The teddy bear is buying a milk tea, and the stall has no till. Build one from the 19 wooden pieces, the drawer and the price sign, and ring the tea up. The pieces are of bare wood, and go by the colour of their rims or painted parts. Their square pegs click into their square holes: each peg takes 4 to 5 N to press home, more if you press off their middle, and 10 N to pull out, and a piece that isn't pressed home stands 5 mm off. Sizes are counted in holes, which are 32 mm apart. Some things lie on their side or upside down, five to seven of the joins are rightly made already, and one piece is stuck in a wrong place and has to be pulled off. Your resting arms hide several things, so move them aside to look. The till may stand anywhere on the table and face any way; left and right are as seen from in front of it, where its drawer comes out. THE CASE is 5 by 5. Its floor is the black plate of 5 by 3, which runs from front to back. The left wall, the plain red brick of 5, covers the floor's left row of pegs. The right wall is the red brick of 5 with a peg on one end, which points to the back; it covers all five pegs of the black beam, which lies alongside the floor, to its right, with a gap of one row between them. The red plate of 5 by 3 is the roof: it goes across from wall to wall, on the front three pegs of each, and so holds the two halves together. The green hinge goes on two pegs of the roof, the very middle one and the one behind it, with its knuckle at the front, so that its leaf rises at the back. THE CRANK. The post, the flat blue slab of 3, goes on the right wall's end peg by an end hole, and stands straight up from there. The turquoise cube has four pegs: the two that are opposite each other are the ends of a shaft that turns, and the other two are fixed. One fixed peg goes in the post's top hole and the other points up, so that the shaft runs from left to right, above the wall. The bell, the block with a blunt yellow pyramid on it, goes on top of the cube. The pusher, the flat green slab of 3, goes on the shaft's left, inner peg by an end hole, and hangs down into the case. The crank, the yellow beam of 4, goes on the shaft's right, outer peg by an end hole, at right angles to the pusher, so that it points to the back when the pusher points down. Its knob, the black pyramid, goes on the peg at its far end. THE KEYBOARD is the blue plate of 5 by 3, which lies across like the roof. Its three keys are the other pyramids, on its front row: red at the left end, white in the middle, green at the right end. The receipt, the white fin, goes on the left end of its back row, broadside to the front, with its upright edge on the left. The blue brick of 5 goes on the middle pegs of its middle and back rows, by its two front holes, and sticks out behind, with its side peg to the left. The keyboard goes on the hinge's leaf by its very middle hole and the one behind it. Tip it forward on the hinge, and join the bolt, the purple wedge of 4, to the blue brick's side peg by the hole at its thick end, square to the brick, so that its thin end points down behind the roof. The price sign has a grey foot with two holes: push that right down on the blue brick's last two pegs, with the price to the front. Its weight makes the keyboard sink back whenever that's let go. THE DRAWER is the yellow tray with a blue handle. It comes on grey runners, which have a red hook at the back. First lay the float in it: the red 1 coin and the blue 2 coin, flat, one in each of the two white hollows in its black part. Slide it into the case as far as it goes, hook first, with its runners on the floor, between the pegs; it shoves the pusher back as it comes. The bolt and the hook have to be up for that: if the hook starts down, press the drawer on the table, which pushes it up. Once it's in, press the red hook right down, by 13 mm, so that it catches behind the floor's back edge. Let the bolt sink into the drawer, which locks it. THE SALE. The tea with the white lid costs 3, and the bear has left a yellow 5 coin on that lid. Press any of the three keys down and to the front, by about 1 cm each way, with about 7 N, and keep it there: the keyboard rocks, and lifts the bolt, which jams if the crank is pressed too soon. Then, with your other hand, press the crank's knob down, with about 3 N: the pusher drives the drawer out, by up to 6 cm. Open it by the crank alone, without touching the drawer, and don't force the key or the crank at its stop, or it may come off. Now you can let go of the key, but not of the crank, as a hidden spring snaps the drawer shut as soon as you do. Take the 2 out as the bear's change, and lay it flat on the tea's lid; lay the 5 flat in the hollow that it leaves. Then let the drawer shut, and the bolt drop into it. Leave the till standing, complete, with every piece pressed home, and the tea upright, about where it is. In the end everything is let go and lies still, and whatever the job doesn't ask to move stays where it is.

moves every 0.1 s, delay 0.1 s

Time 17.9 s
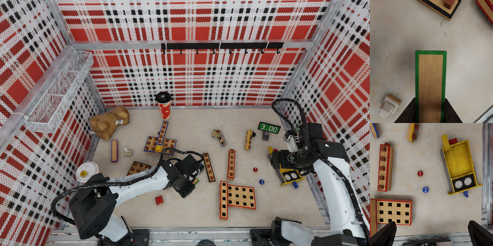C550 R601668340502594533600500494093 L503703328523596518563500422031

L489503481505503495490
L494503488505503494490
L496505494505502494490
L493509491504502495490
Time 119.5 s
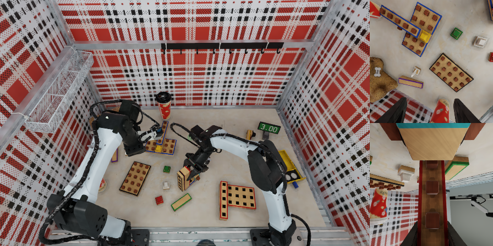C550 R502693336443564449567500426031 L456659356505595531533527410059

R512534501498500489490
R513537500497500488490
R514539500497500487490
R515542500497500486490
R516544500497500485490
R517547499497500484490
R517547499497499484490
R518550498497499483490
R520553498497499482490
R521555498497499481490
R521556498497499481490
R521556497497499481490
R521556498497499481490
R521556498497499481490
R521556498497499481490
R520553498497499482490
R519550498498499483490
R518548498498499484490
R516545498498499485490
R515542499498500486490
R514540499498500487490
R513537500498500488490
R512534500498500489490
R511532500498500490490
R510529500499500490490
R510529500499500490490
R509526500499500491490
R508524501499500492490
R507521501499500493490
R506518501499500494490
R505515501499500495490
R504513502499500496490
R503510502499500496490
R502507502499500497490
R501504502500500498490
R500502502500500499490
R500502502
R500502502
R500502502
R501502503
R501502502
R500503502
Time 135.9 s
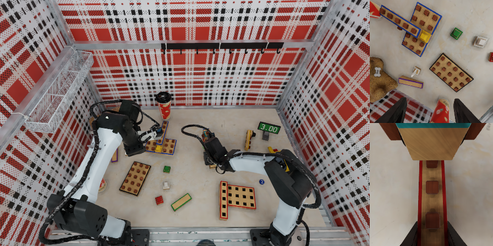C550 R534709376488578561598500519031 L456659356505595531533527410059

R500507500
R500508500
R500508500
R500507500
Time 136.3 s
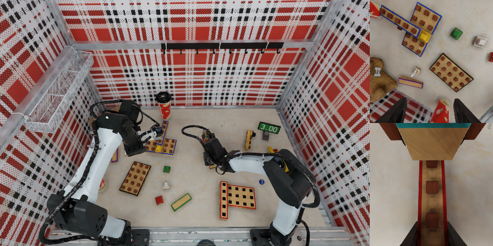C550 R534710375488578562598501519031 L456659356505595531533527410059

R500506501
R500505501
R500504501
R500503500
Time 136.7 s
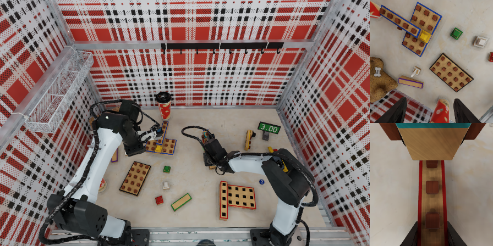C550 R534711376488578562598501519031 L456659356505595531533527410059

R500503500
R500503499
R500503499
R500503500
R501503500
R501503500
R500503500
R500503500
R500503500
R500503500
R500503500
R500503500
R500503500
hold
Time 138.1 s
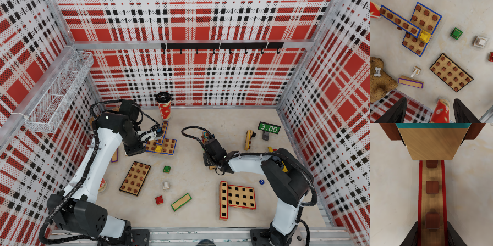C550 R534712376488578562598501519031 L456659356505595531533527410059

hold
hold
R500501500500500499517
R500501500500500499517
R501501499500500499514
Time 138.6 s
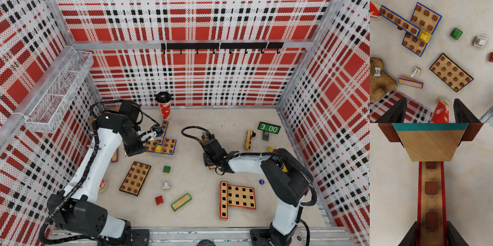C550 R534712376488577563598501518040 L456659356505595531533527410059

R501503497
R501504496497499499500
R502505495497499499500
R502496489497499499500
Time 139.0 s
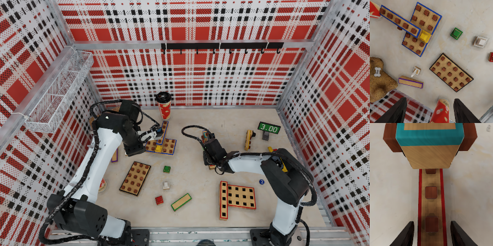C550 R534711377488576564598501518047 L456659356505595531533527410059

R502488482497499499500
R505474471496499499500
R507460461496500499500
R508453450494504499500
R511457442492508498500
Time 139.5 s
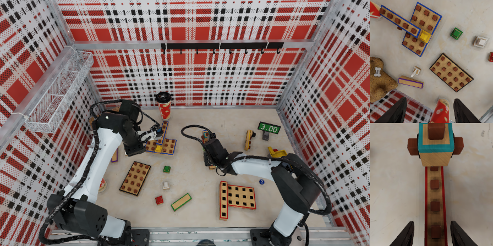C550 R533702371486575565598502518047 L456659356505595531533527410059

R516480438490511496500
R520497441490513495500
R524507445491515494500
R525511457492513494500
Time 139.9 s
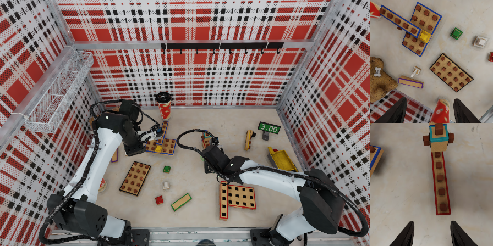C550 R532692356489577563599505511047 L456659356505595531533527410059

R529510458494513494500
R532508458497514495500
R533507454499514495500
R528505465499511495500
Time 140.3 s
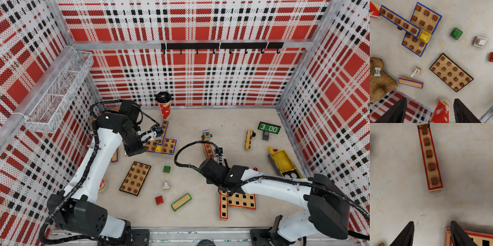C550 R536695344497579561600503501047 L456659356505595531533527410059

R529507473500511495500
R529508477501510495500
R529510476501508495500
R526507478502507496500
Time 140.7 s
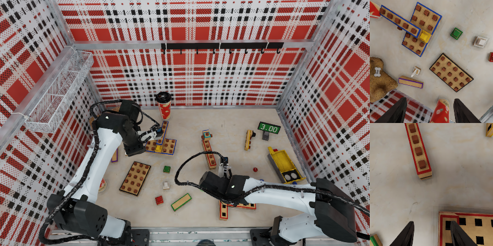C550 R540697336503578563600503492047 L456659356505595531533527410059

R522503486501506496500
R519504491500504495500
R517506494500503495500
R516509494499501494500
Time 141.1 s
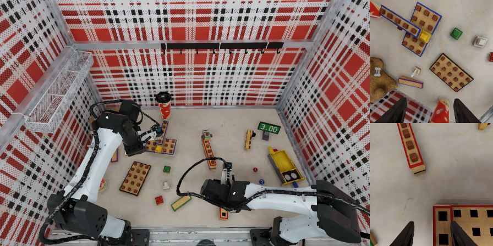C550 R543699332505577564599504487047 L456659356505595531533527410059

R514510495499501495500
R511510495499500495500
R511511495499500495500
R511510495499500494500
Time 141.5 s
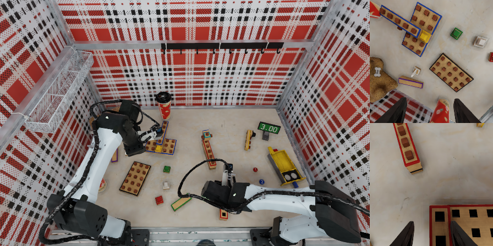C550 R544701332505576564599504487047 L456659356505595531533527410059

R511508495498500494500
R511505496498500494500
R511504495498500494500
R512504495498500494500
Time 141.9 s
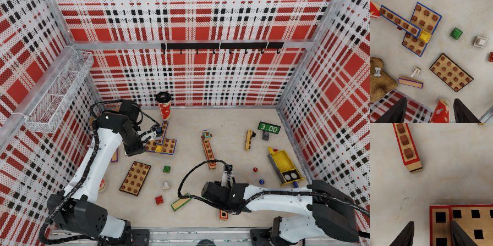C550 R543703332505576565599505487047 L456659356505595531533527410059

R512504495498500494500
R512504495498500494500
R512504495498500494500
R513504495498500493500
R513505495498500493500
R513505495498500493500
R513504495498500493500
R513504495498500493500
R513504495498500493500
R513504495498500493500
R513504495498500493500
R513504495498500494500
R511504495498500495500
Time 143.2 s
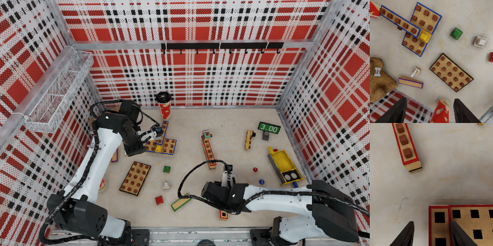C550 R544703332506576564599503487047 L456659356505595531533527410059

R507502496499500496500
R504500498
R503500498
R503500499
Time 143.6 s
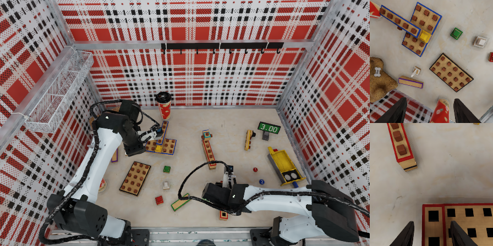C550 R546704331508577564599500487047 L456659356505595531533527410059

R503500499
R502500499
R502500499
R502500499
R502506499
R502510499
R502511499
R500510499
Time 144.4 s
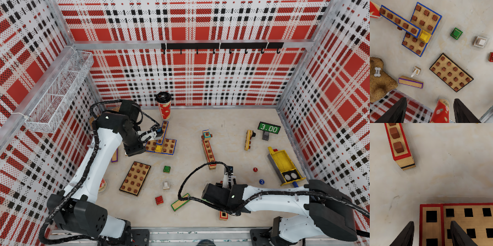C550 R547705331510577563599498486047 L456659356505595531533527410059

R497508500
R497508501
R497508501
R497507501
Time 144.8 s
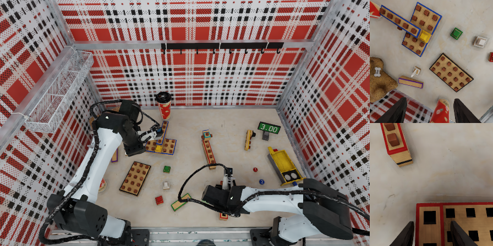C550 R547708331511577563599497487047 L456659356505595531533527410059

R497506501
R498505501
R498503500
R498502500
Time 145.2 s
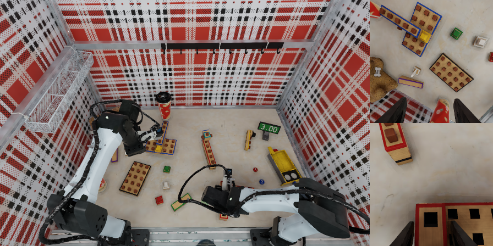C550 R547710331510577563599498487047 L456659356505595531533527410059

R498501500
hold
hold
hold
